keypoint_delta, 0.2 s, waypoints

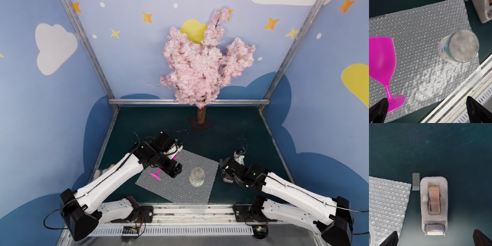R 263 763 304, 9 84 54, 98 1 -18, 88. L -51 693 300, 36 92 18, 75 -17 -64, 94. Camera 874, 1 77 63, 100 -1 0

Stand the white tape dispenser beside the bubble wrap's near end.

R502502498496505496506502496 L500500500503499497496501503
